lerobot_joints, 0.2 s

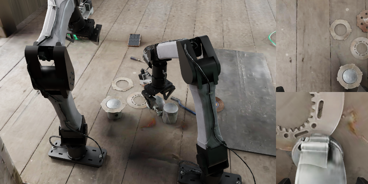R joints 35 119 88 -60 1 -16, 313 -6 25, -1 -2 -100, 78 -63 0, 81. L joints 12 77 98 -83 6 11, 279 272 299, 46 0 -89, 0 -100 -1, 92. Camera -506 -101 787, 74 16 -66, 22 -98 0
{"right_j1.pos": 35.4, "right_j2.pos": 118.9, "right_j3.pos": 88.2, "right_j4.pos": -59.8, "right_j5.pos": 1.3, "right_j6.pos": -15.9, "right_grip.pos": 88, "left_j1.pos": 11.8, "left_j2.pos": 76.8, "left_j3.pos": 97.8, "left_j4.pos": -83.1, "left_j5.pos": 6.1, "left_j6.pos": 10.5, "left_grip.pos": 100}

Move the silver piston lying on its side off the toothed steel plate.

{"right_j1.pos": 35.3, "right_j2.pos": 119.3, "right_j3.pos": 87.8, "right_j4.pos": -58.3, "right_j5.pos": 0.9, "right_j6.pos": -15.5, "right_grip.pos": 87, "left_j1.pos": 11.8, "left_j2.pos": 76.8, "left_j3.pos": 97.8, "left_j4.pos": -83.1, "left_j5.pos": 6.1, "left_j6.pos": 10.5, "left_grip.pos": 100}
